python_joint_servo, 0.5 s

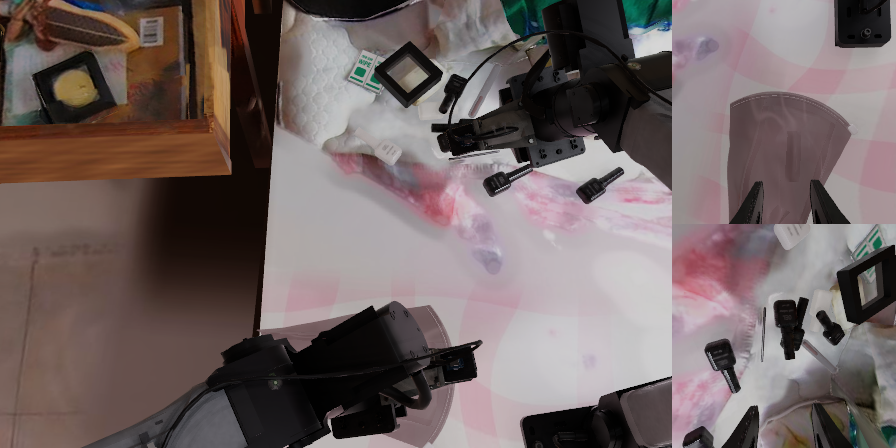R joints 6 95 68 -42 -6 -93, 372 -255 108, 34 14 -93, 92 15 36, 38. L joints -72 91 63 -35 6 16, 101 -57 119, 4 -47 -88, -100 -1 -4, 35. Camera 67 7 815, 29 -4 -96, -15 -99 0
right.servo_j([0.101, 1.664, 1.194, -0.738, -0.100, -1.624])
right.gripper.move(0.038)
left.servo_j([-1.257, 1.583, 1.106, -0.612, 0.104, 0.286])
left.gripper.move(0.035)

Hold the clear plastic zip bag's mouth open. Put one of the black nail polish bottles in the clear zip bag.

right.servo_j([0.116, 1.706, 1.165, -0.659, -0.128, -1.685])
left.servo_j([-1.265, 1.587, 1.121, -0.601, 0.121, 0.299])
left.gripper.move(0.034)
